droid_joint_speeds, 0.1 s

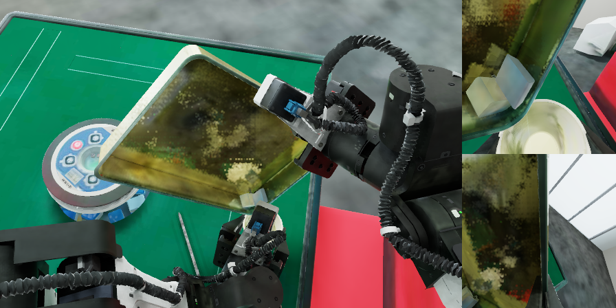R joints 26 68 62 -16 -23 -48, 317 -6 327, 60 72 -34, 73 -34 60, 3. L joints -65 95 20 44 -50 -24, 251 -7 76, 93 -18 -33, -20 -98 -2, 65. Camera -4 -3 720, 51 11 -85, 22 -98 1

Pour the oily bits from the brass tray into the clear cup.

[0.00, -0.18, -0.19, 0.14, -0.01, -0.02, 1.00, 0.00, 0.00, 0.00, 0.00, 0.00, 0.00, 0.46]
